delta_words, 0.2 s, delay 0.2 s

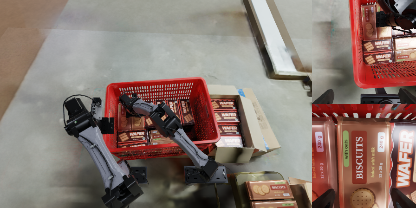R -135 1039 505, -2 94 33, 100 -1 9, 79. L -244 716 284, -1 93 37, 100 0 3, 91. Camera 1480, 0 88 48, 100 0 0

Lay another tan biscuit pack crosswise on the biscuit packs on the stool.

R left 3 down 29 near 3 ccw 1 close 1 L right 0 open 1
